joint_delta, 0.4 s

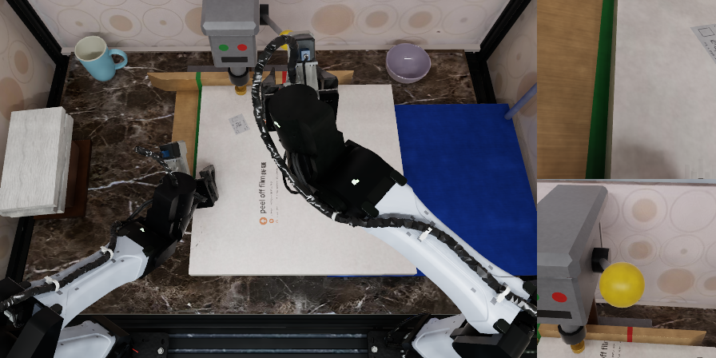R joints 48 91 96 -25 41 12, 392 -48 408, 96 7 -26, 8 -100 1, 63. L joints -32 81 33 14 -18 -31, 353 147 124, 83 -15 -53, 1 -96 28, 61. Camera -6 -15 942, 39 1 -92, 0 -100 -1

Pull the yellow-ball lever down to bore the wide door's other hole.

R453585599497452480499 L500500500500500500499
